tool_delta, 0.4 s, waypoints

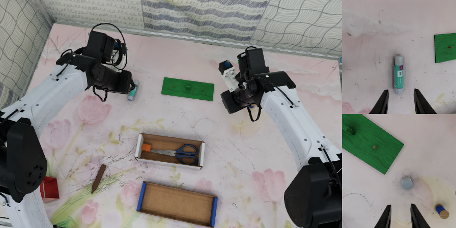R 198 709 313, -12 96 26, 90 0 43, 27. L -140 701 364, 32 91 26, 93 -26 -25, 37. Camera 767, 1 94 35, 100 -1 0

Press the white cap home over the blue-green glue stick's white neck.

R516508495499505507499 L500500500500500500501
